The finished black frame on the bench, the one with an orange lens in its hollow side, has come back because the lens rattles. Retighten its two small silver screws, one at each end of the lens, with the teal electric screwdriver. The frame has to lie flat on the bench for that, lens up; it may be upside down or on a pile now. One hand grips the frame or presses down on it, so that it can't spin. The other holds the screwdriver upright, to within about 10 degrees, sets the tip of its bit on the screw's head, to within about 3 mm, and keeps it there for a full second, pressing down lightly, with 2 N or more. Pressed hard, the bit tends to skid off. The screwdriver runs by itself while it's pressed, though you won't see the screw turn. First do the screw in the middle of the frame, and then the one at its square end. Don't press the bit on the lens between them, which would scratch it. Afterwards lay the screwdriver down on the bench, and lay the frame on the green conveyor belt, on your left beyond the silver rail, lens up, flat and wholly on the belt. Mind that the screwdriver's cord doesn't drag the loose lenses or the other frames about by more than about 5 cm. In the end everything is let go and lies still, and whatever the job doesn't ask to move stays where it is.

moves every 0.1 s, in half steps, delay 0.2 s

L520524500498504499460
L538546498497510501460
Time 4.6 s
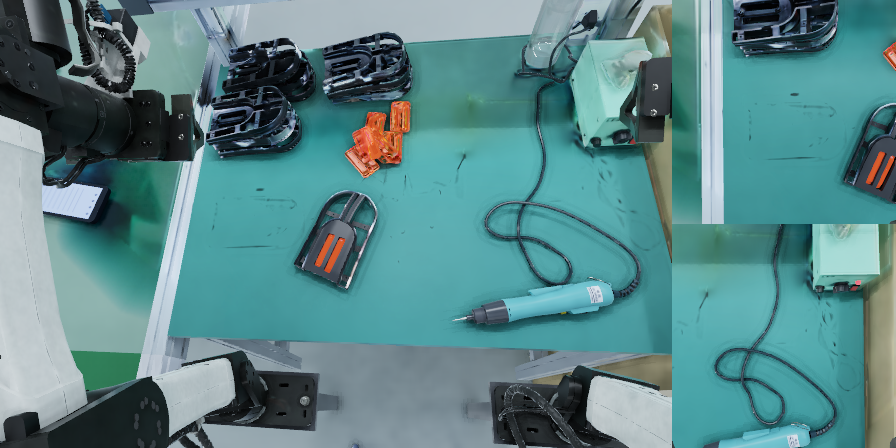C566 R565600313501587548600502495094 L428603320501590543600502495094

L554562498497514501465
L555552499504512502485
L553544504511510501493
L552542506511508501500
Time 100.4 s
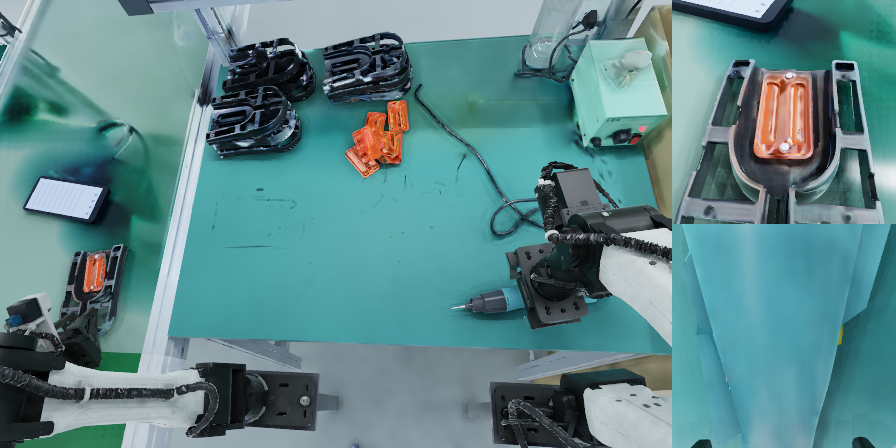C566 R542670284486599500515502401061 L362670284486551585599499516033

R502418477487500500500 L503382475506502505500
R502454472485500500500 L512416492507502503500
R503486469485500500500 L520448505509504500500
R502490481489500499500 L511454505510502502500
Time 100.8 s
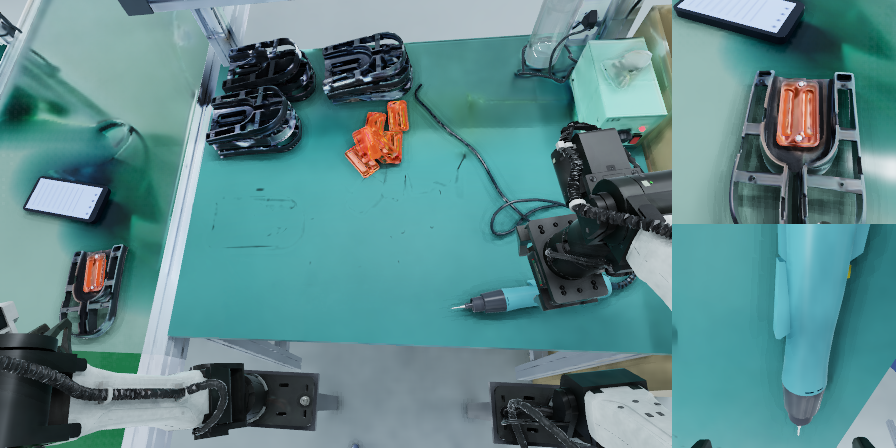C566 R542655287486599503515505401061 L361659277485553583598501518033

R501490489493500501500 L505454504508500506500
R501488494 L498454504509500509500
R501490498 L497456503509500509500
R500492500 L494466504508500506500
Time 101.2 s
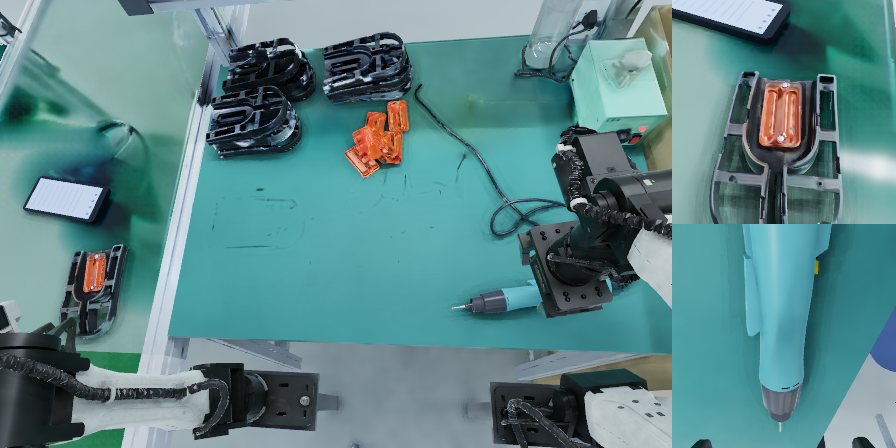C566 R542654284486599498515500401061 L363657278487553584599498516033

L492476503506500505500
L495486502
L497492501
L497496501
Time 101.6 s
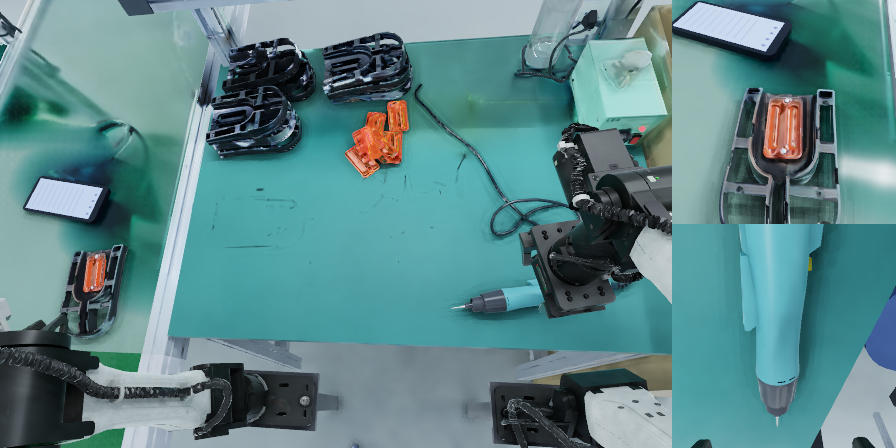C566 R542653283486599497515499401061 L363653278486551585599500516033

hold
hold
hold
hold
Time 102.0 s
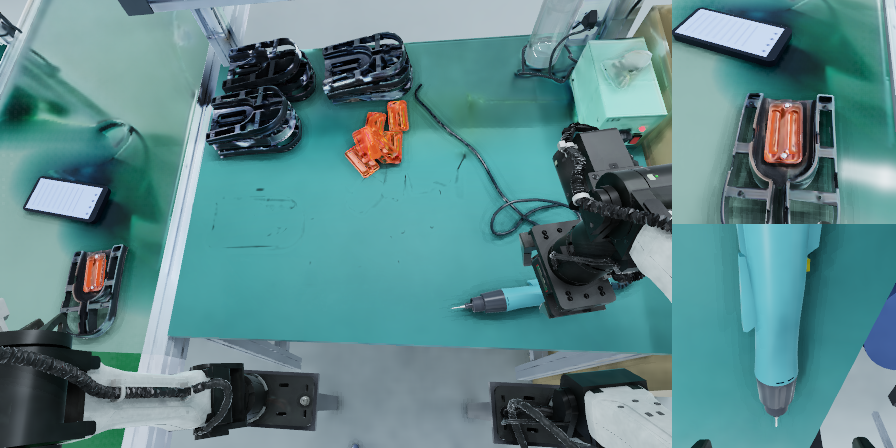C566 R542653283486599497515499401061 L363652278486549586599500516033

hold
hold
hold
hold
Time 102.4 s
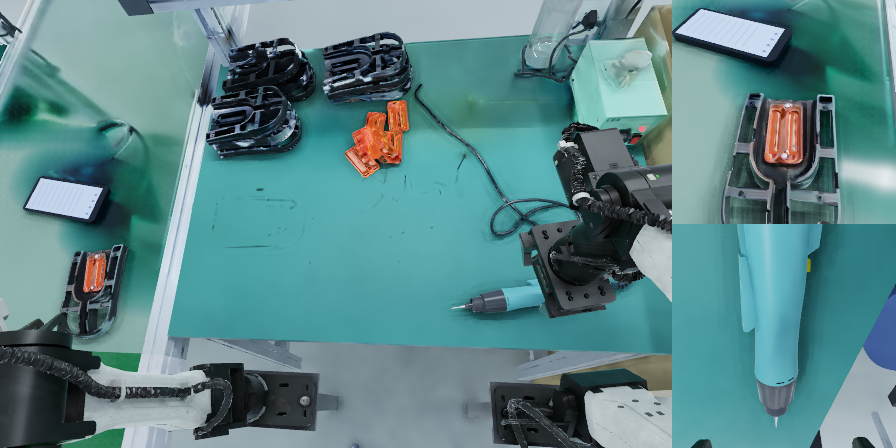C566 R542653283486599497516499401061 L363652278486549586599500516033

hold
hold
hold
hold
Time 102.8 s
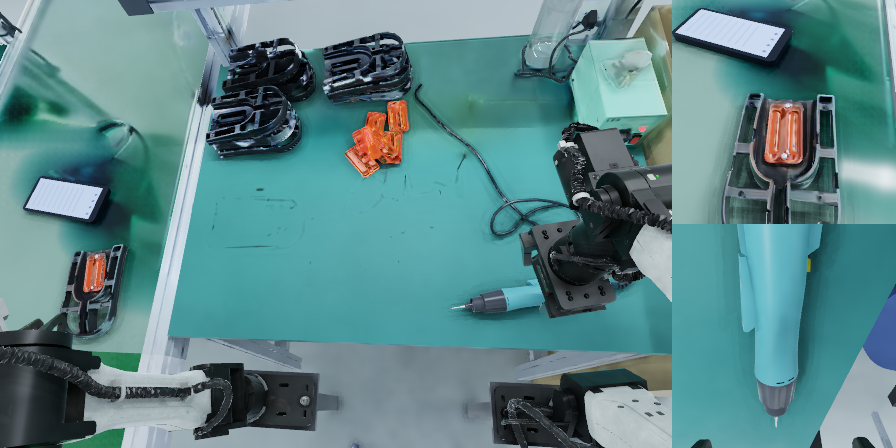C566 R542653283486599497516499401061 L363652278486549586599500516033

hold
hold
hold
hold
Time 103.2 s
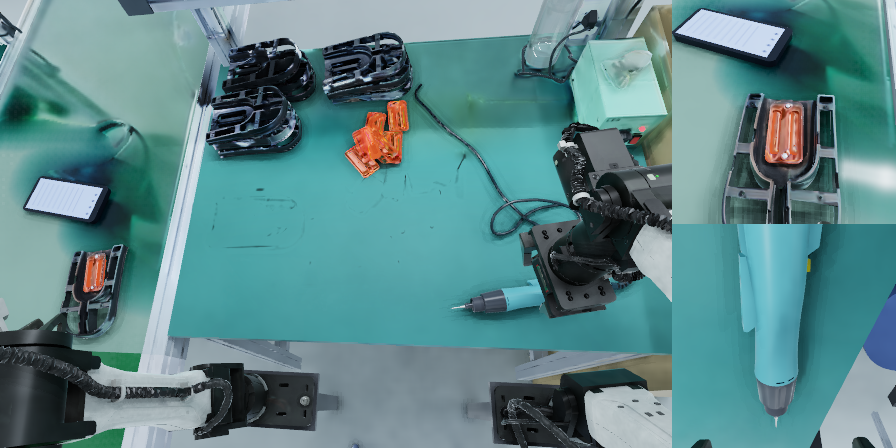C566 R542653283486599497516499401061 L363652278486549586599500516033

done
